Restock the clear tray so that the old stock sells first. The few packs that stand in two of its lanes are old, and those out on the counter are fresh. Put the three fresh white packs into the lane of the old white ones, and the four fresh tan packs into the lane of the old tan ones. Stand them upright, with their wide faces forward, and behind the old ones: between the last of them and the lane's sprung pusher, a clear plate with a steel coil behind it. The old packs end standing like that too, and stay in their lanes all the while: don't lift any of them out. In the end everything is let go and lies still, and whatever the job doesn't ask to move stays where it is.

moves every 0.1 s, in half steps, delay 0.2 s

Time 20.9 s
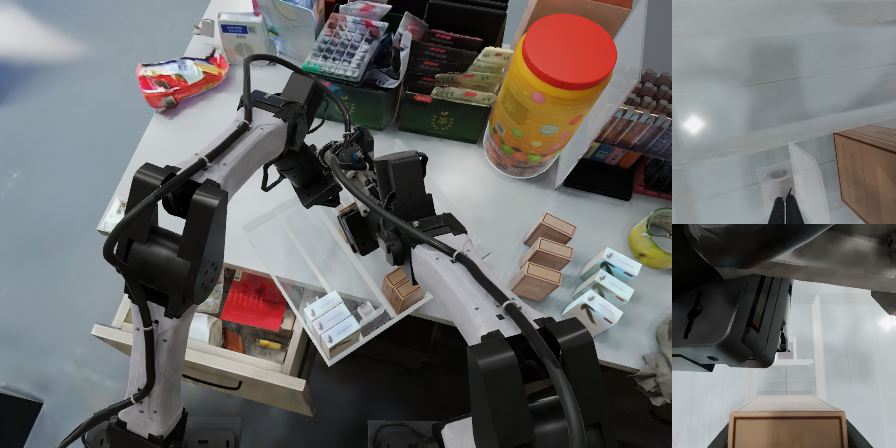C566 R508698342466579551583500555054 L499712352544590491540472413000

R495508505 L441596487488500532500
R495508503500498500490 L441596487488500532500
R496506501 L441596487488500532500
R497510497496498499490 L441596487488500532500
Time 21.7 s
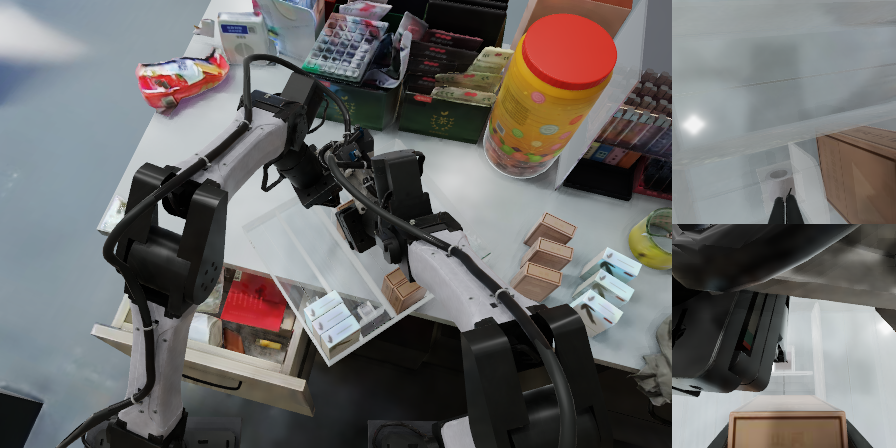C566 R507699344466578552583500555054 L499712352544590491540472413000

L441596487488500532500
L441596487488500532500
L441596487488500532500
R500502500500500500520 L441596487488500532500
R500500500500500500520 L441596487488500532500
R499502498500500500513 L441596487488500532500
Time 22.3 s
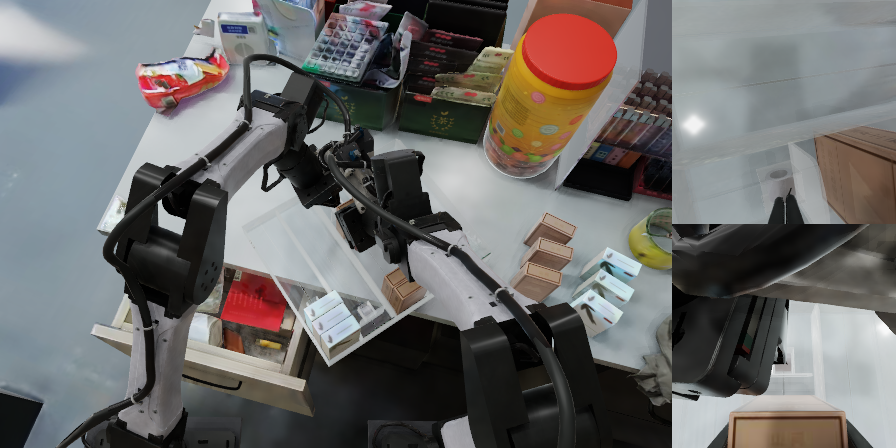C566 R507699344466578552583499555057 L499712352544590491540472413000

R501502498 L441596487488500532500
R498458509506500500500 L441596487488500532500
R495416520513500503500 L441596487488500532500
R519404509511504503500 L441596487488500532500
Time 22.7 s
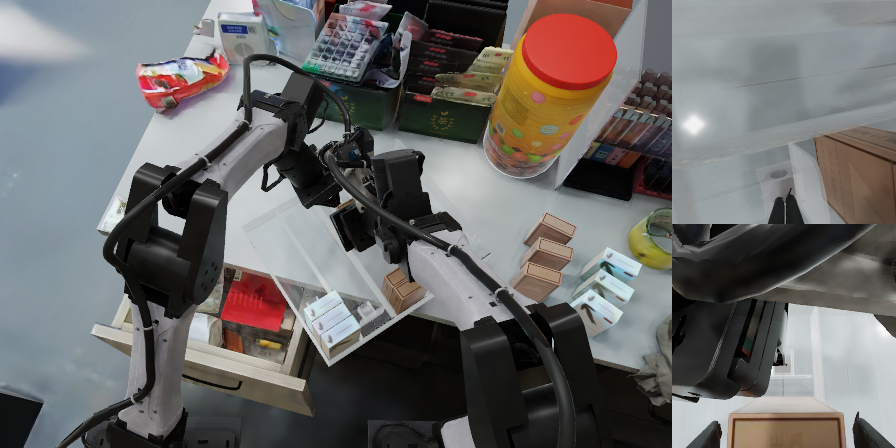C566 R507700344466578552583499555072 L499712352544590491540472413000

R541398500511506503500 L441596487488500532500
R543422489507506502500 L441596487488500532500
R555444488506516500500 L441596487488500532500
R562458484506524500500 L441596487488500532500
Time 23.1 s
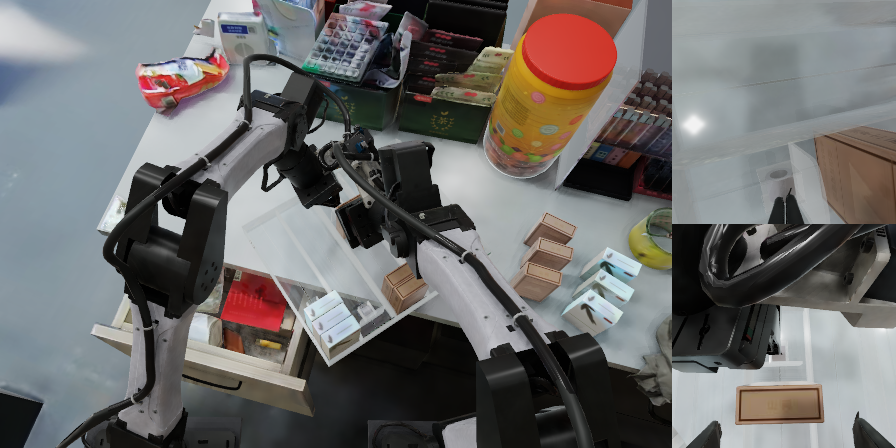C566 R510692342468579552585500553072 L499712352544590491540472413000

R564466483504526501500 L441596487488500532500
R574478474500532500500 L441596487488500532500
R581488469498536501500 L441596487488500532500
R573488471500534500500 L441596487488500532500
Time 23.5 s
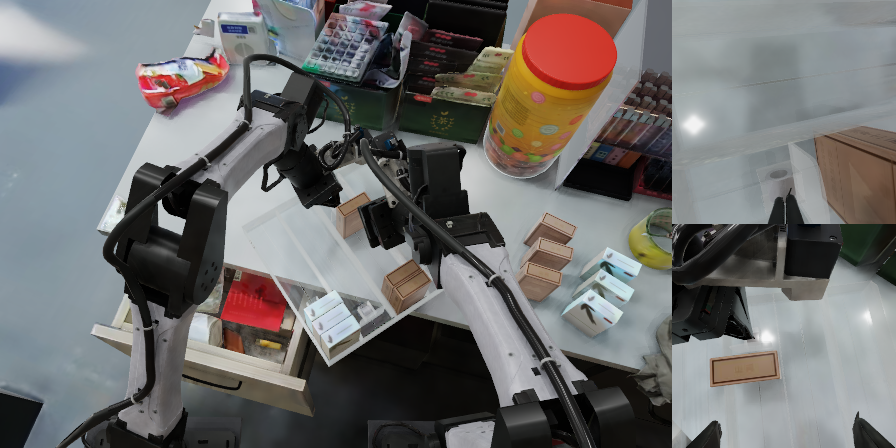C566 R519687340474578556590499544072 L499712352544590491540472413000

R577486472500536500500 L441596487488500532500
R581490469498538499500 L441596487488500532500
R575492470498536499500 L441598487488500532500
R577492470500536500500 L441596487488500532500
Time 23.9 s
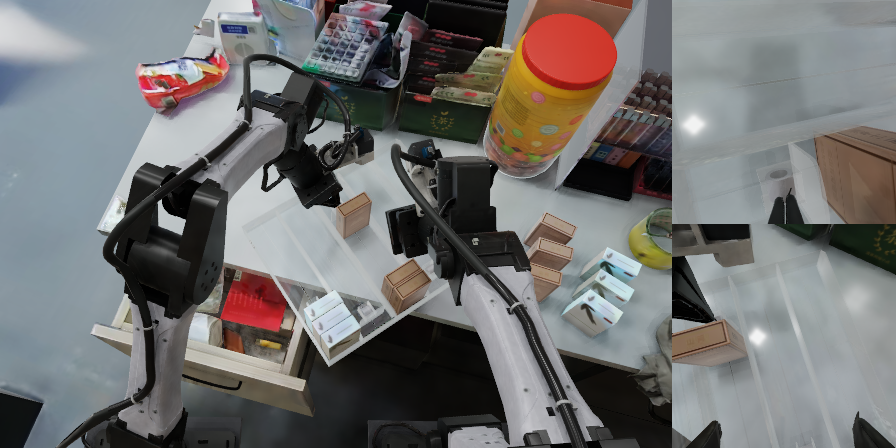C566 R530686335484580558596499527072 L499712352544590491540472413000

R582494466500538500500 L441596487488500532500
R572494467498536499500 L441596487488500532500
R572494467498536499500 L441596487488500532500
R580498465498538499500 L441596487488500532500
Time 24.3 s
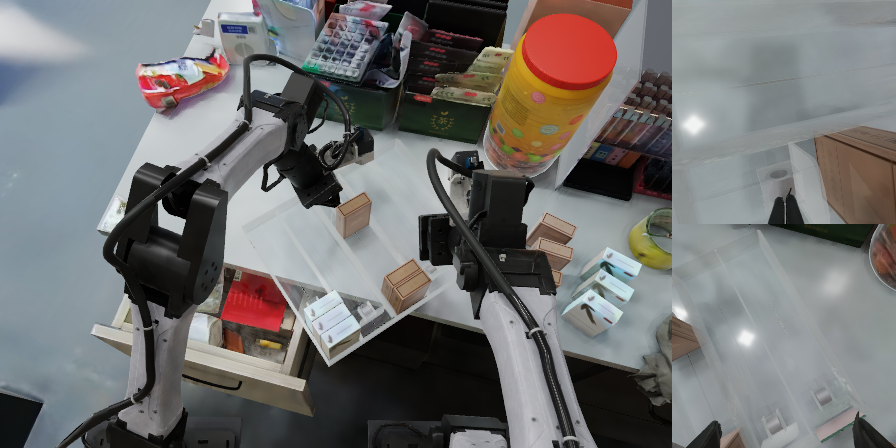C566 R544686330497581559600499506072 L499712352544590491540472413000

R574498468499534498500 L441596487488500532500
R574502466498534499500 L441598487488500532500
R576506466498536499500 L441596487488500532500
R570508467496534499500 L441596487488500534500
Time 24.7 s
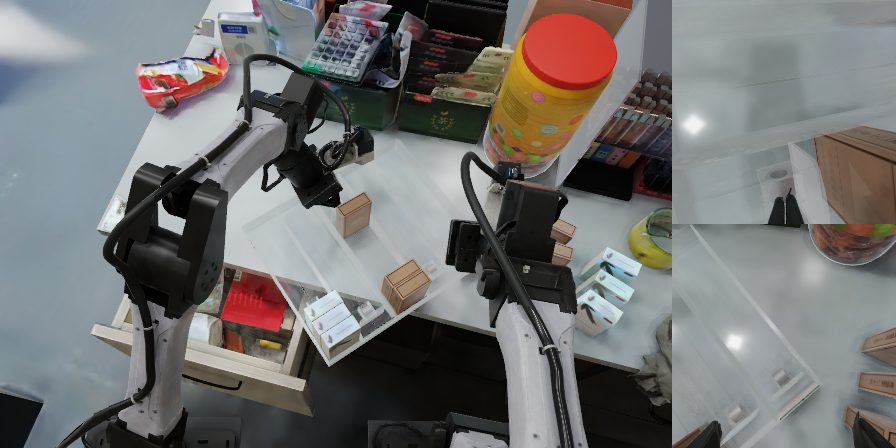C566 R554686326507581558599499490072 L499712352544590491540472413000

R569510470498526501500 L441596487488500532500
R565512471498520501500 L441596487488500532500
R557514473498514501500 L441596487488500532500
R544512480498506501500 L441596487488500532500
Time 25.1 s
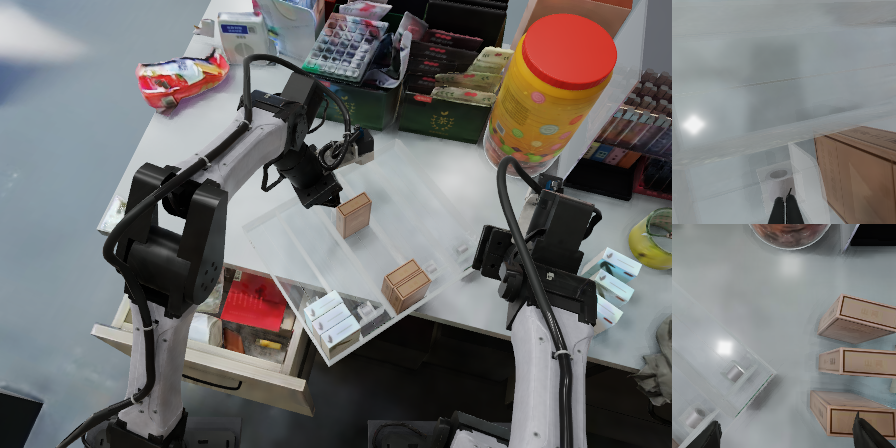C566 R566688322517582554596498472072 L499712352544590491540472413000

R528510489 L441596487488500532500
R518514491 L441596487488500532500
R513514493501492502500 L441596487488500532500
R511516493501492502500 L441596487488500532500
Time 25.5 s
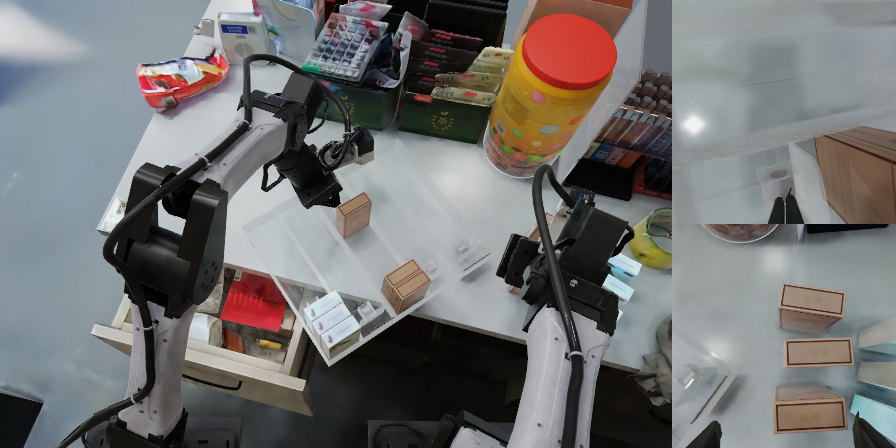C566 R575690319522583551594497465072 L499712352544590491540472413000

R509514494501492502500 L441596487488500532500
R507514494501492502500 L441596487488500532500
R507512494501492502500 L441596487488500532500
R507512494501492502500 L441596487488500532500
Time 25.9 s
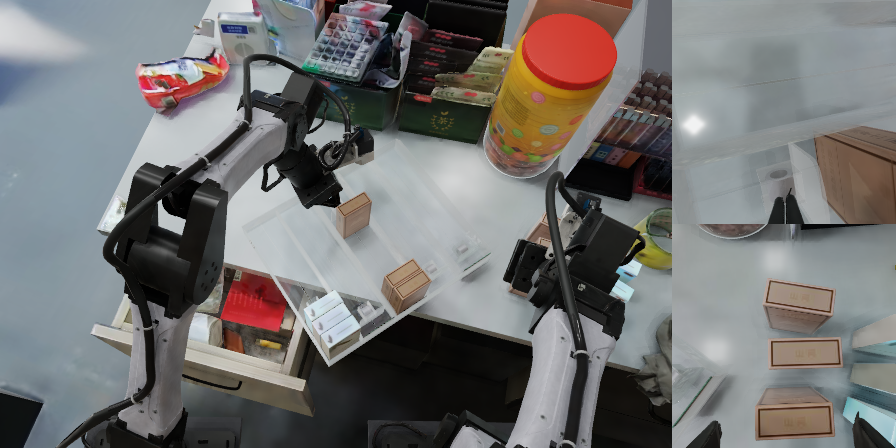C566 R577692318522583551594497466072 L499712352544590491540472413000

R505510497501492502500 L441598487488500532500
R499506498501494502500 L441596487488500532500
R498502499501494504500 L441596487488500532500
L441596487488500532500
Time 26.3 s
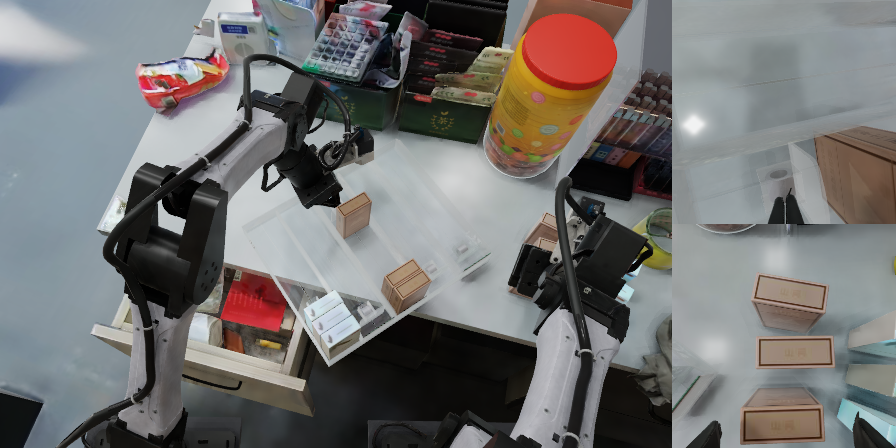C566 R579693317521583551594497467072 L499712352544590491540472413000

L441596487488500532500
L441596487488500532500
L441596487488500532500
L441596487488500532500
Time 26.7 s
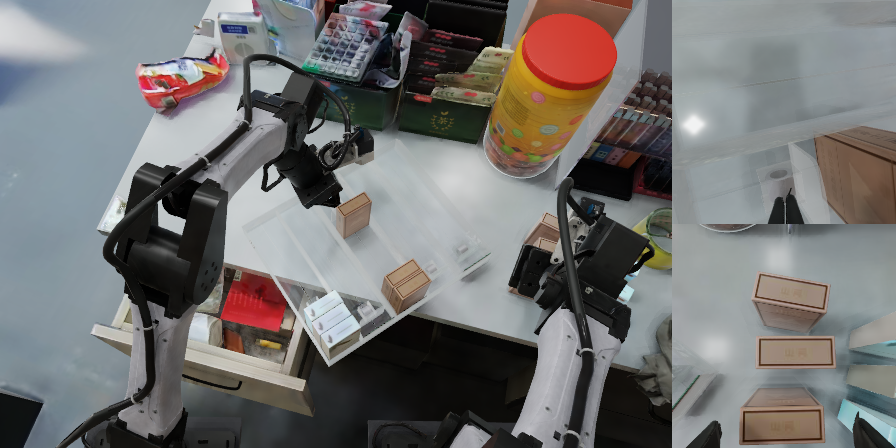C566 R579694317520583552595497467072 L499712352544590491540472413000

L441596487488500532500
L441596487488500532500
L441596487488500532500
L441596487488500532500
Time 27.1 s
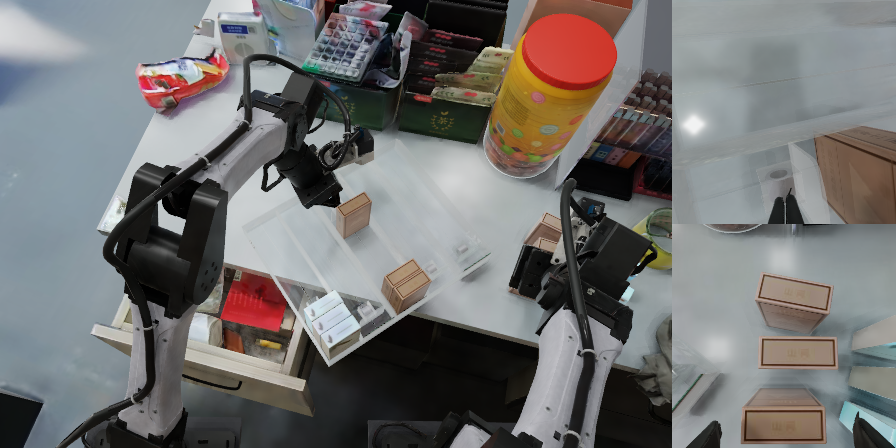C566 R578693317518583552595498469072 L499712352544590491540472413000

L441596487488500532500
R499512498498502501500 L441596487488500532500
R498522499496502501500 L441596487488500532500
R498524499 L441596487488500532500
R499524498496502501500 L441596487488500532500
R500522500496502501500 L441596487488500532500
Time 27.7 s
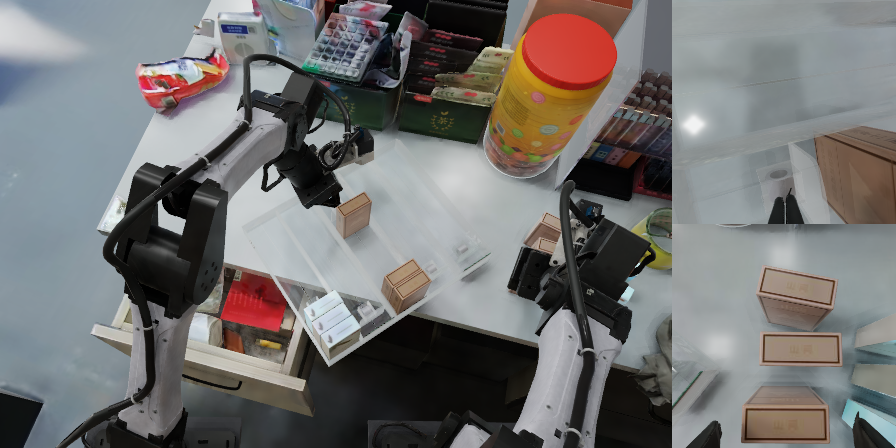C566 R578696317517584551595499469072 L499712352544590491540472413000

R500524500 L441596487488500532500
R500518500 L441596487488500532500
R499518498496502501500 L441596487488500532500
R500518500 L441596487488500532500
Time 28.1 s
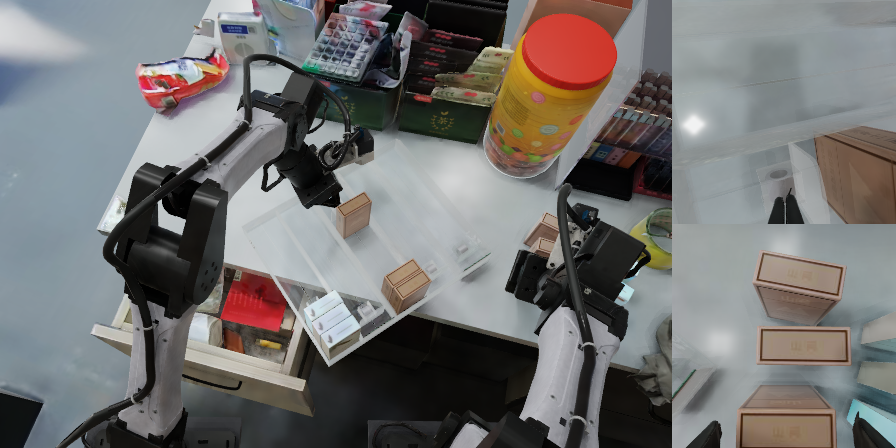C566 R578699316517585550595500469072 L499712352544590491540472413000

R500522500496502501500 L441596487488500532500
R500520500 L441596487488500532500
R500514500 L441596487488500532500
R500508500 L441596487488500532500
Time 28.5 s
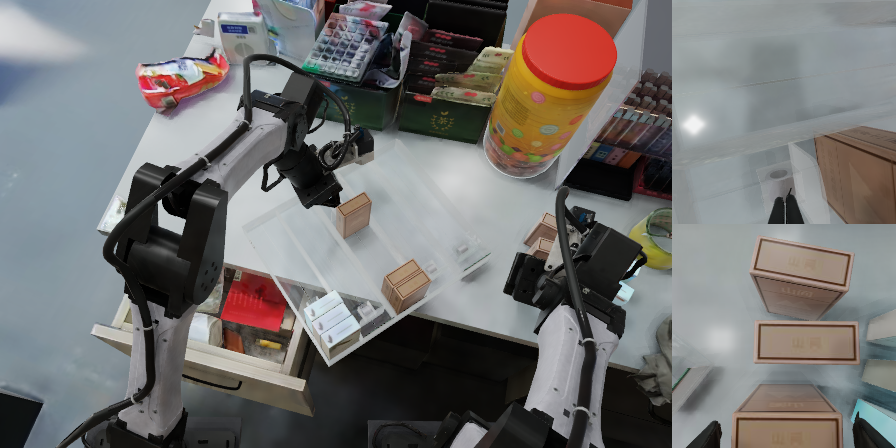C566 R578701316516586549595500469072 L499712352544590491540472413000

R500504500 L441598487488500532500
R501504502 L441596487488500534500
L441596487488500534500
L441596487488500532500
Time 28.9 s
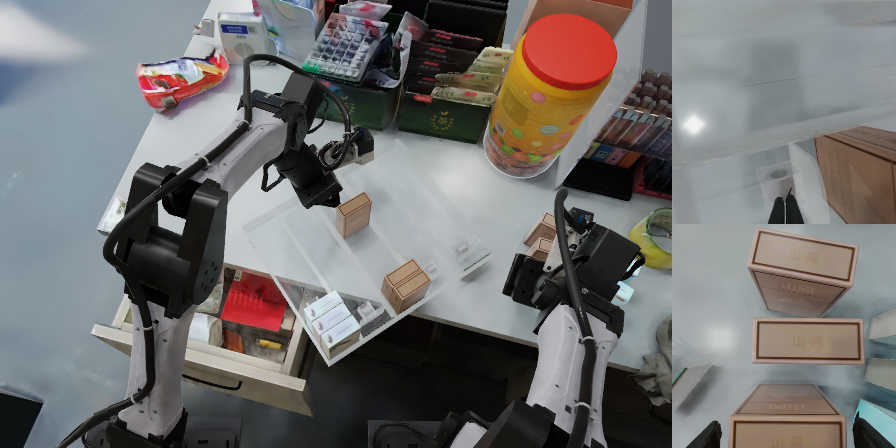C566 R578702316516586549595500469072 L499712352544590491540472413000

R502504499 L441596487488500532500
R502504499 L441596487488500532500
R501504498 L441596487488500532500
L441596487488500532500
L441596487488500532500
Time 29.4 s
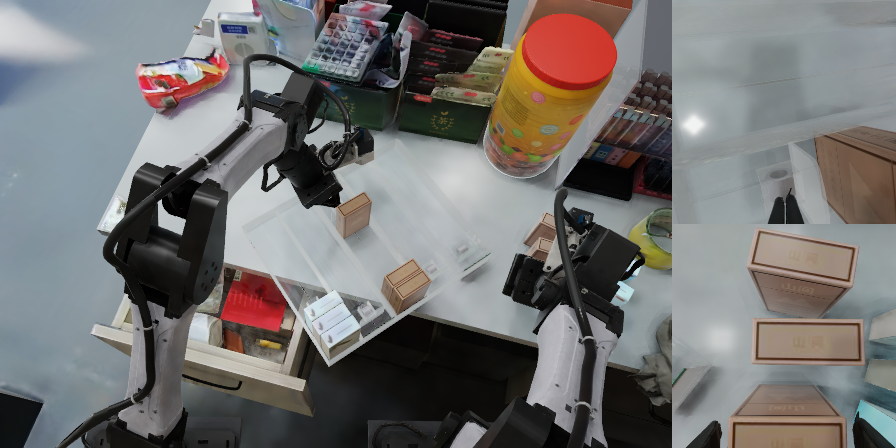C566 R578702316516586549595500469072 L499712352544590491540472413000

L441596487488500532500
L441596487488500532500
R502500499498502501469 L441596487488500532500
R502500499498500501469 L441596487488500532500
R502498499500500500486 L441596487488500532500
R501498502500500500488 L441596487488500532500
R501498502500500500488 L441596487488500534500
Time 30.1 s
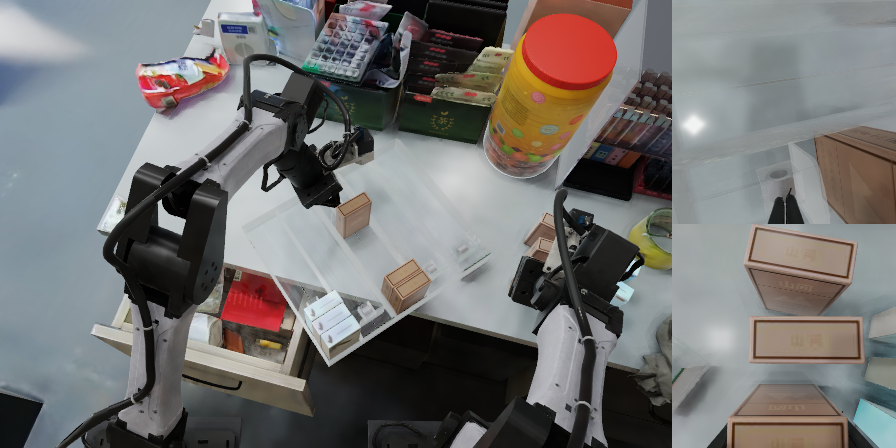C566 R578702316516586548595500469054 L499712352544590491540472413000

R500498500500500500488 L441596487488500534500
R512454505505502495490 L441596487488500532500
R520410511512504491490 L441596487488500532500
R507366511514500490490 L441596487488500532500
R493336514517498487490 L441596487488500532500
R468344519518482489490 L441596487488500534500
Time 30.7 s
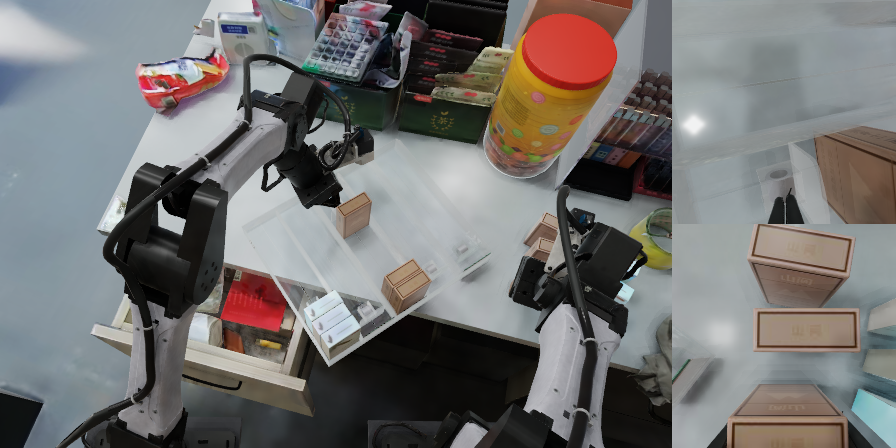C566 R577698315515587547595500468054 L499712352544590491540472413000

R448362524516466492490 L441596487488500532500
R433396528513458495490 L441596487488500532500
R424416534512454497490 L441596487488500532500
R428432531510458497490 L441598487488500534500
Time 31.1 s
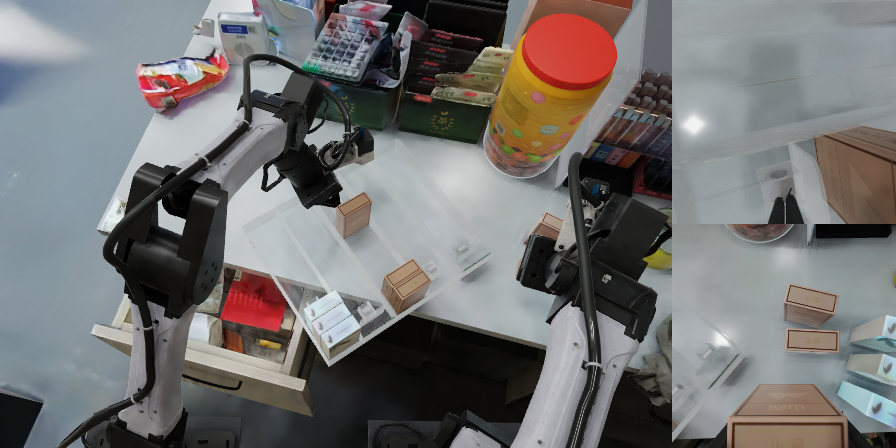C566 R572678316514585551597499476054 L499712352544590491540472413000

R426440534510462497490 L441596487488500534500
R423448537510462497490 L441596487488500532500
R416452536508462500490 L441596487488500532500
R416462534508464500490 L441596487488500532500
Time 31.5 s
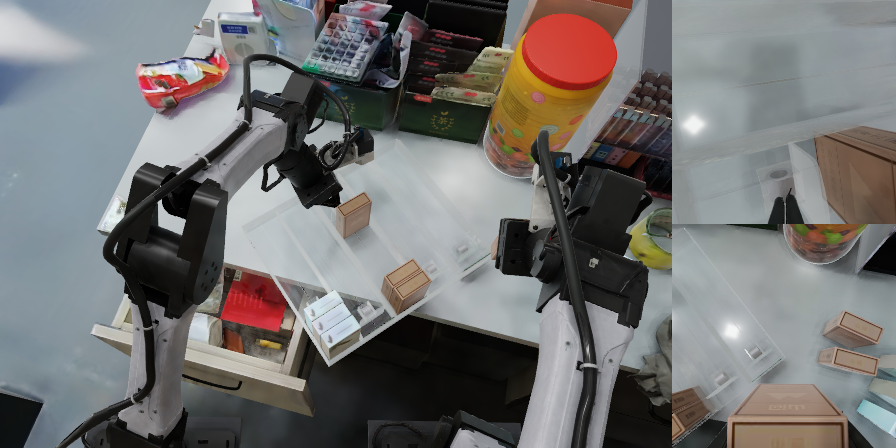C566 R560670320504584554600498496054 L499712352544590491540472413000

R414470533508464500490 L441596487488500534500
R419476530508466500490 L441596487488500534500
R422486527506466500490 L441596487488500532500
R423496522504466501490 L441596487488500532500
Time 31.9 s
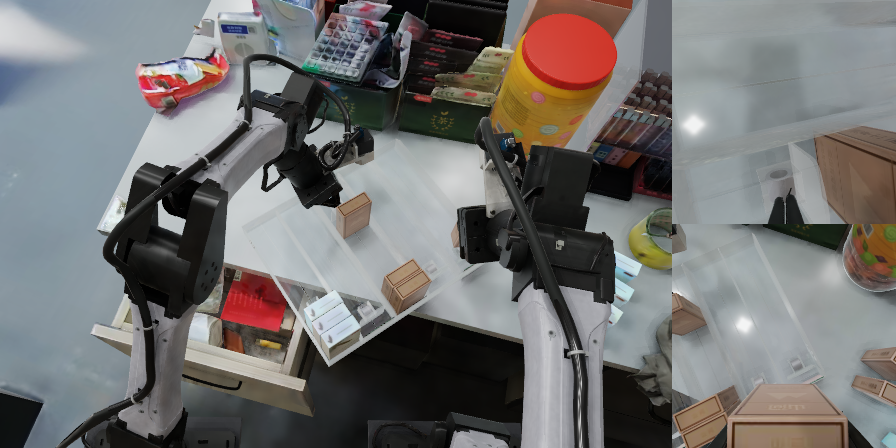C566 R546668325493584554599498517054 L499712352544590491540472413000

R424504516502468501490 L441596487488500534500
R420512517502466501490 L441596487488500532500
R418520517502464501490 L441596487488500532500
R419528513502464501490 L441596487488500532500
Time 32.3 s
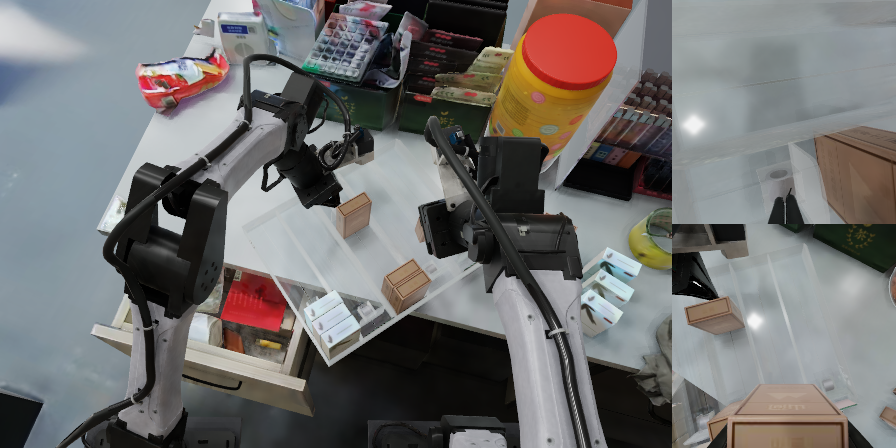C566 R534670328484584552594498533054 L499712352544590491540472413000

R426540511501470502490 L441596487488500532500
R434544509501478502490 L441596487488500532500
R446546506498486501490 L441596487488500532500
R457540503498490501490 L441596487488500534500
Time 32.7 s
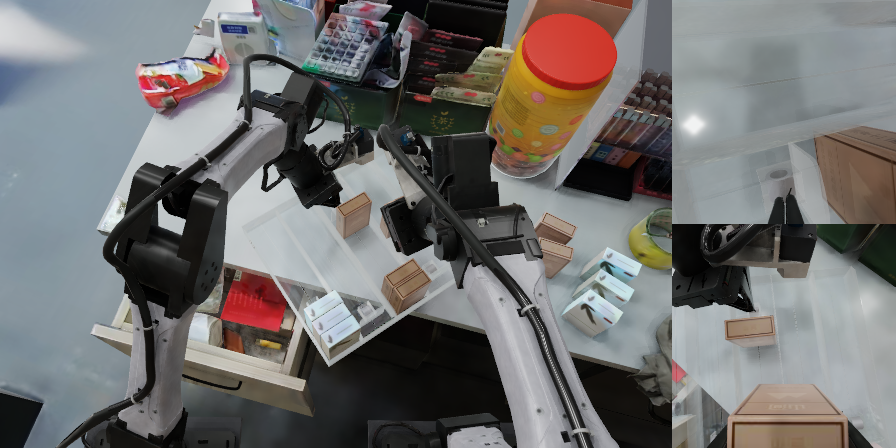C566 R522675332476582551588496548054 L499712352544590491540472413000

R474524503 L441596487488500532500
R484522502 L441596487488500532500
R488522501 L441596487488500532500
R489524499498498501490 L441596487488500532500
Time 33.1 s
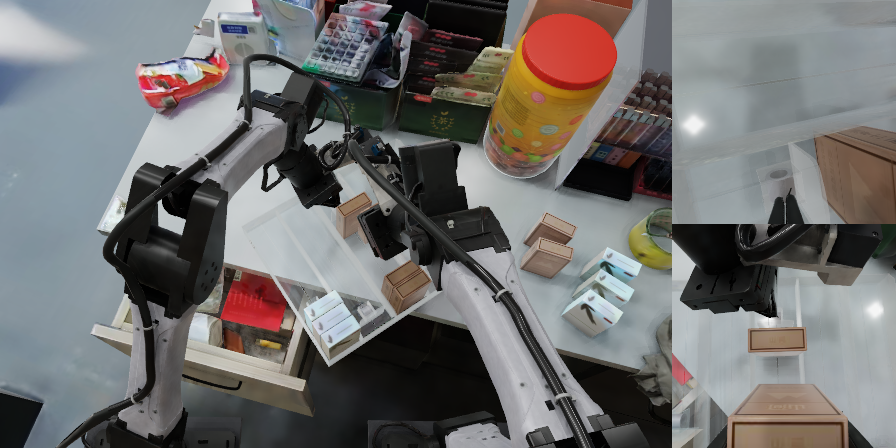C566 R515681333472583549585497553054 L499712352544590491540472413000

R491522498 L441596487488500532500
R492516500 L441596487488500534500
R491516498 L441596487488500532500
R491516498501496502490 L441596487488500532500
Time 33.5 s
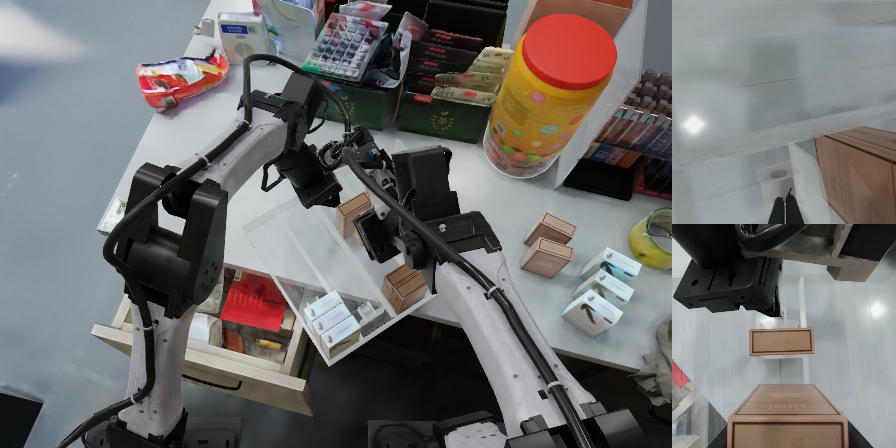C566 R514685333472583549585497553054 L499712352544590491540472413000

R491516498 L441596487488500532500
R491510498 L441596487488500532500
R493504498 L441596487488500532500
R494500500 L441598487488500534500
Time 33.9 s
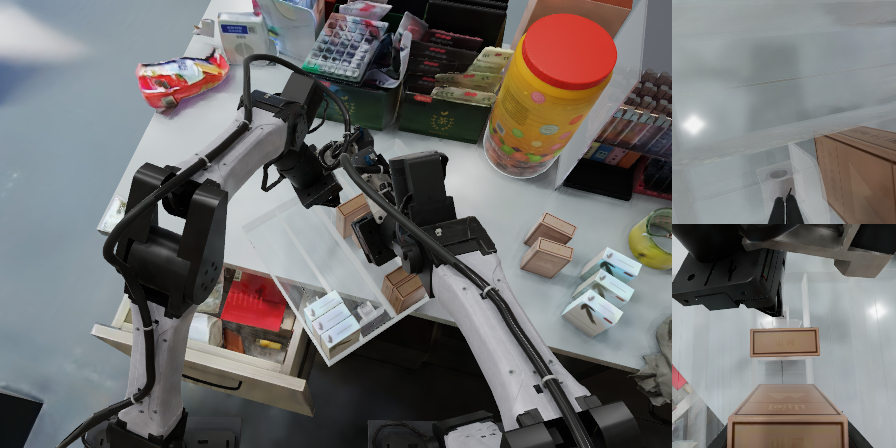C566 R513688333472582549584497554054 L499712352544590491540472413000

R494498500 L441596487488500534500
R494498500 L441596487488500532500
R494498500 L441596487488500532500
R494498500 L441596487488500534500
R494498500 L441596487488500532500
R494498500 L441596487488500532500
R496498499 L441596487488500534500
R496498501 L441596487488500532500
R496498501 L441596487488500532500
L441596487488500534500
R496498501 L441596487488500534500
R496498501 L441596487488500532500
R498498501 L441596487488500532500
L441596487488500534500
L441596487488500534500
L441596487488500532500
L441596487488500532500
L441596487488500532500
L441596487488500532500
L441596487488500532500
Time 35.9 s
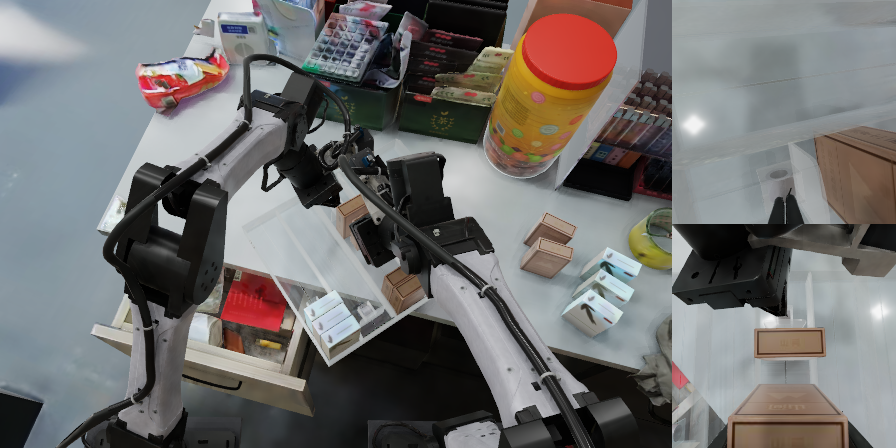C566 R513688333471583548584498554054 L499712352544590491540472413000

L441596487488500532500
R501504502498500499490 L441596487488500532500
R502510501 L441596487488500534500
R502510501498502499490 L441596487488500534500
R502510501496500499490 L441596487488500532500
R502514499493500498490 L441598487488500532500
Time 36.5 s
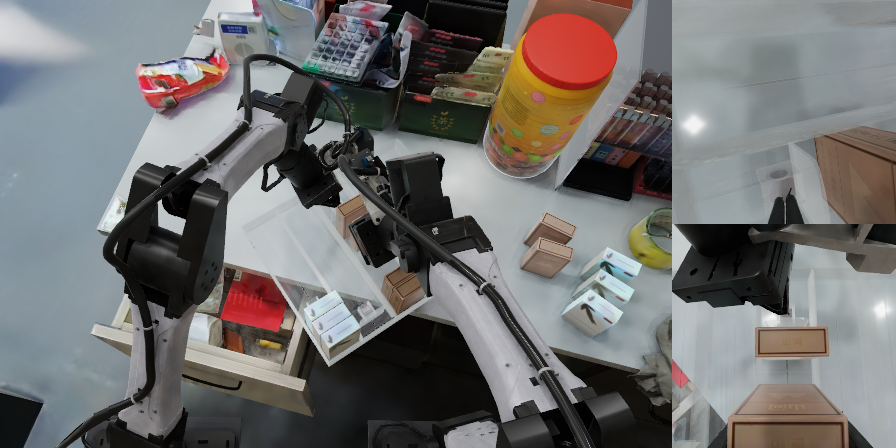C566 R512689333471583547584498555054 L499712352544590491540472413000

R502512499 L441596487488500532500
R502510499495500497490 L441596487488500534500
R502510499 L441596487488500532500
R502510499 L441596487488500532500
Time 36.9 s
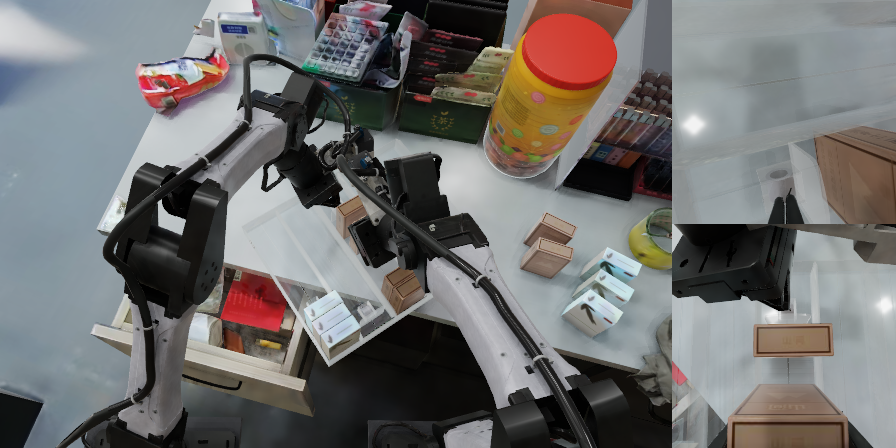C566 R512691333471585545584499555054 L499712352544590491540472413000

R502512499495500497490 L441596487488500532500
R502516499493500498490 L441596487488500532500
R502514499495500497490 L441596487488500532500
R502510499495500497490 L441596487488500532500
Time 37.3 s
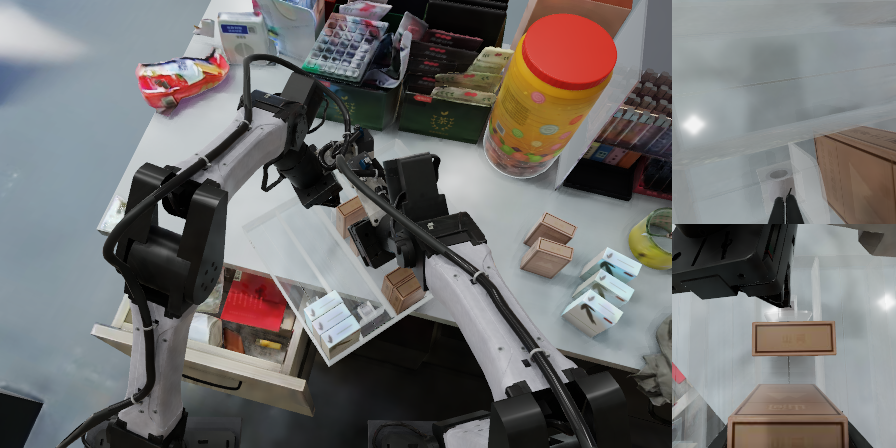C566 R512693333472586543584500555054 L499712352544590491540472413000

R501512498495500497490 L441596487488500534500
R502510499 L441596487488500532500
R499508504 L441596487488500532500
R496506509500500500490 L441596487488500532500
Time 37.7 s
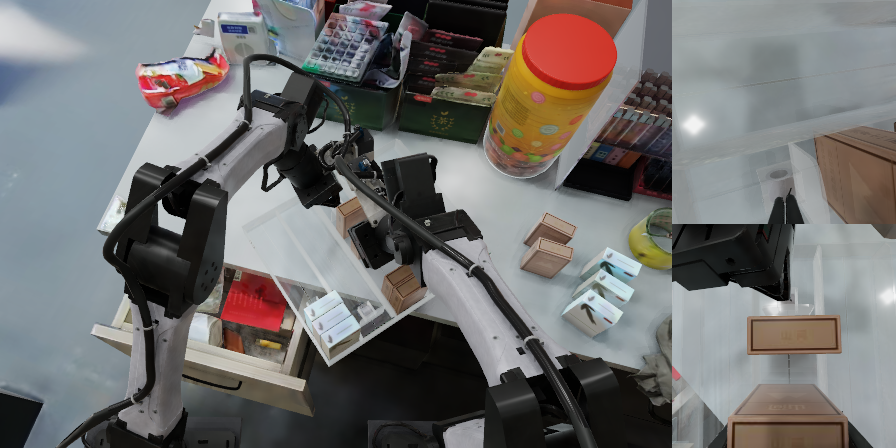C566 R513695333473587541584500555054 L499712352544590491540472413000

R493504514 L441596487488500534500
R494502516504500501490 L441596487488500532500
R492502517 L441596487488500532500
R491502515504498501490 L441596487488500532500
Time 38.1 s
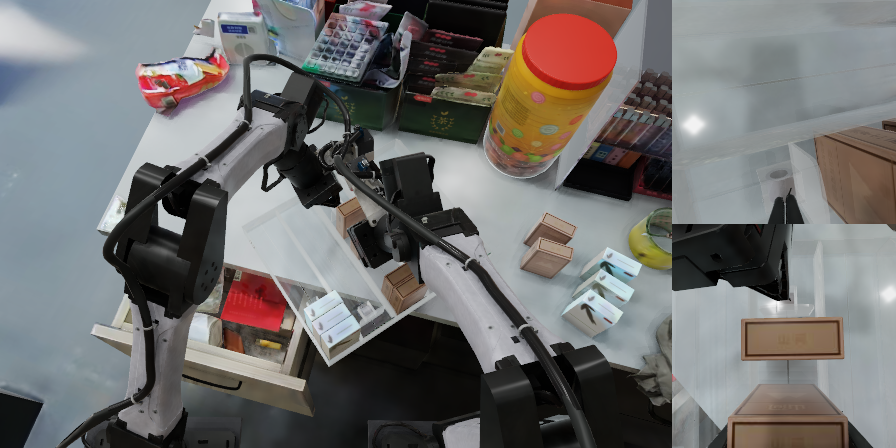C566 R512697334473587541584500555054 L499712352544590491540472413000

R491506513 L441596487488500534500
R489506513 L441596487488500532500
R489504513502498501490 L441596487488500532500
R490506511 L441596487488500532500
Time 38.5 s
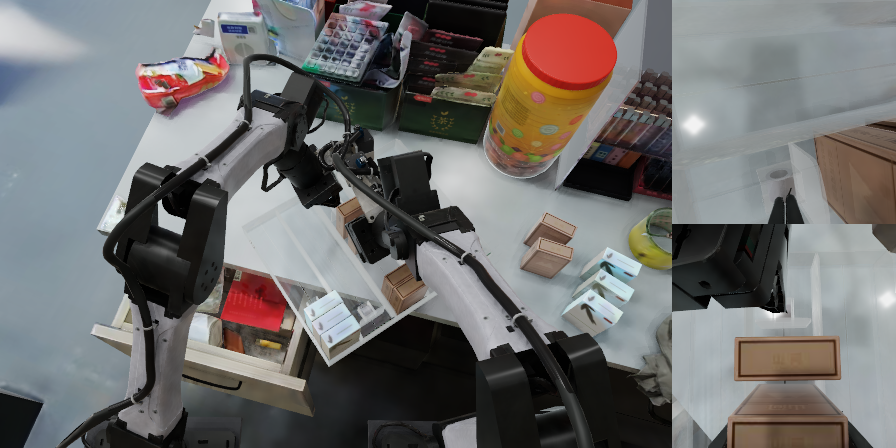C566 R512698336472586542584500555054 L499712352544590491540472413000

R495508505500498500490 L441596487488500534500
R498510499 L441596487488500532500
R497514497493500498490 L441596487488500532500
R499514496493500498490 L441596487488500532500
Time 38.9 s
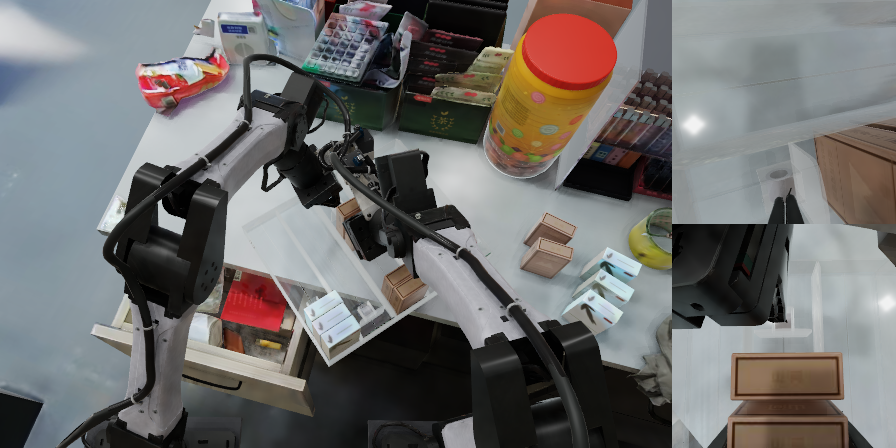C566 R511699338472586543583500555054 L499712352544590491540472413000

R500500500500500500490 L441596487488500534500
L441596487488500532500
L441596487488500532500
L441596487488500532500
R499500498500500500520 L441596487488500532500
R500500500500500500520 L441596487488500532500
R499500498500500500513 L441596487488500532500
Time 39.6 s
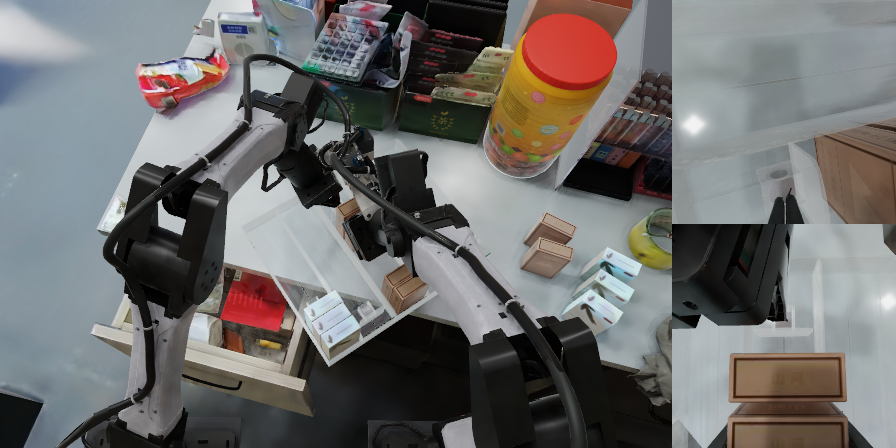C566 R511700338472586543583500555057 L499712352544590491540472413000

L441596487488500534500
R499456511507500502500 L441596487488500534500
R496412524516500504500 L441596487488500532500
R519398516513504503500 L441596487488500532500
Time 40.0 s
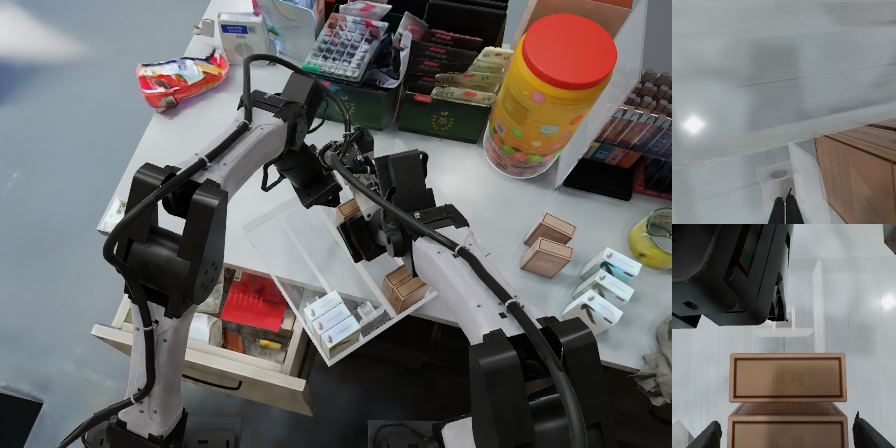C566 R511700338472586542583500555072 L499712352544590491540472413000

R543398507513508501500 L441596487488500532500
R549426498508508500500 L441596487488500532500
R563456494506520498500 L441596487488500534500
R572472490502528499500 L441596487488500534500
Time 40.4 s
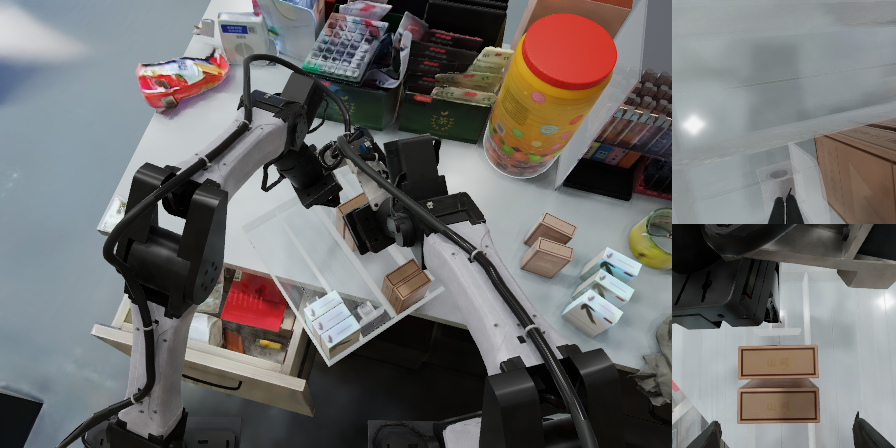C566 R514690337472586544584500554072 L499712352544590491540472413000

R567480487501528498500 L441596487488500532500
R574488483499534498500 L441596487488500532500
R586494480497540497500 L441596487488500532500
R580494481497538497500 L441596487488500534500
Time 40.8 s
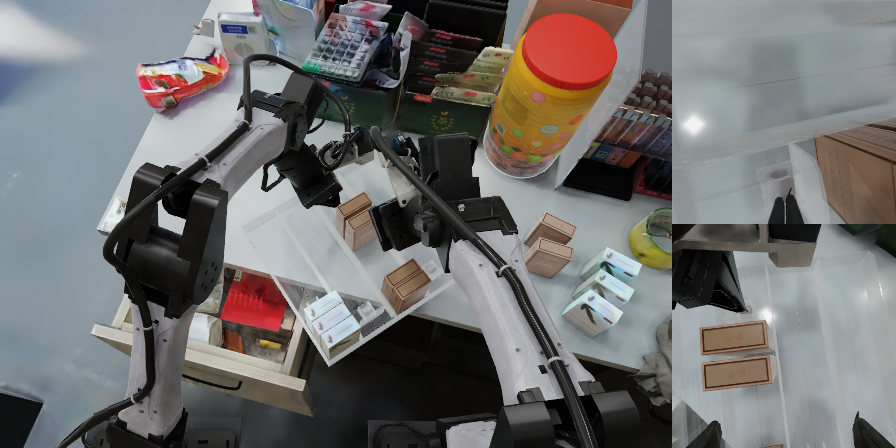C566 R523686336477585547590500544072 L499712352544590491540472413000

R584494482499540496500 L441596487488500534500
R588494481499544496500 L441596487488500532500
R581496479499540496500 L441596487488500532500
R584498480499540496500 L441596487488500532500
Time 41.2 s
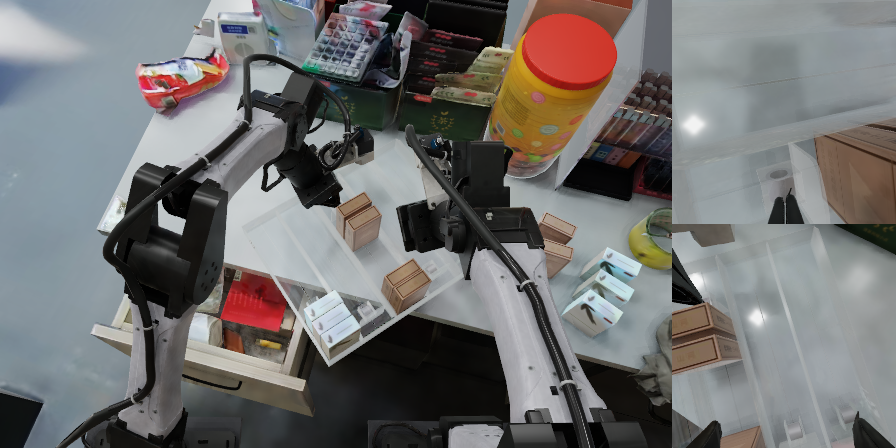C566 R534685334485586550596500528072 L499712352544590491540472413000

R590500481499544496500 L441596487488500534500
R580502483497538497500 L441596487488500532500
R581498487499540496500 L441596487488500532500
R589494491501542496500 L441596487488500532500
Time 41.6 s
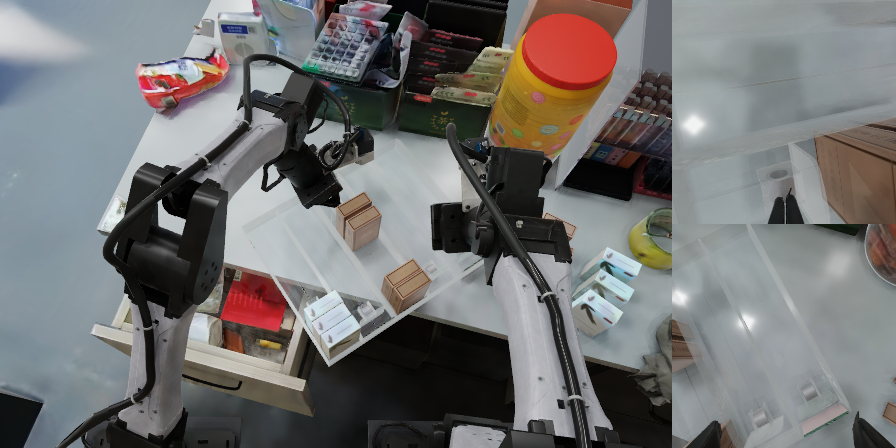C566 R547685333495586551600500509072 L499712352544590491540472413000

R585492494501540496500 L441596487488500532500
R588488498503540495500 L441596487488500532500
R593482500505540495500 L441596487488500534500
R590478503505538495500 L441596487488500532500
